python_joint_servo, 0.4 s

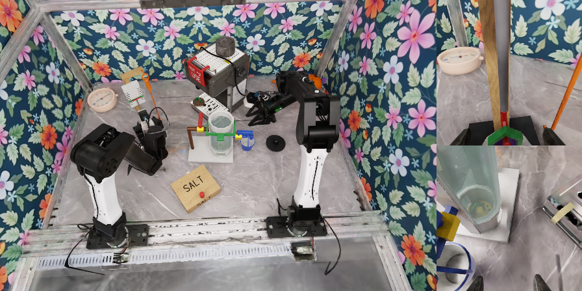R joints -1 121 98 -70 -49 -97, 394 -184 119, -5 76 -65, 100 8 0, 39. L joints -28 111 34 65 -51 -10, 420 230 102, 91 39 -14, 39 -92 -1, 59. Camera -188 -35 875, 53 -2 -85, -5 -100 -1
right.servo_j([-0.019, 2.116, 1.705, -1.225, -0.863, -1.690])
right.gripper.move(0.039)
left.servo_j([-0.490, 1.930, 0.590, 1.130, -0.883, -0.179])
left.gripper.move(0.059)

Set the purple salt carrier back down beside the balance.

right.gripper.move(0.040)
left.servo_j([-0.489, 1.928, 0.589, 1.135, -0.884, -0.185])
left.gripper.move(0.019)
